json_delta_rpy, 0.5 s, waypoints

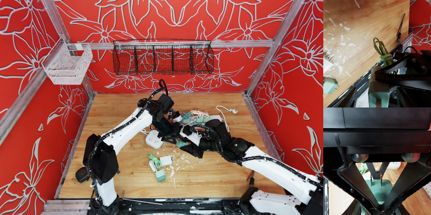R 226 -32 199, 31 76 -57, 93 -37 2, 41. L 237 -11 210, -23 -62 -75, -24 -71 67, 57. Camera -134 63 880, 65 1 -76, -1 -100 -1

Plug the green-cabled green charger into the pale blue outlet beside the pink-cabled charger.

{"right": {"position": {"x": 0.0, "y": 0.6, "z": 0.8}, "rotation": {"roll": 0.1, "pitch": 0.0, "yaw": -0.2}, "grip": 0.00}, "left": {"position": {"x": -0.9, "y": -0.1, "z": 0.1}, "rotation": {"roll": -0.2, "pitch": 0.1, "yaw": -0.1}, "grip": 0.00}}
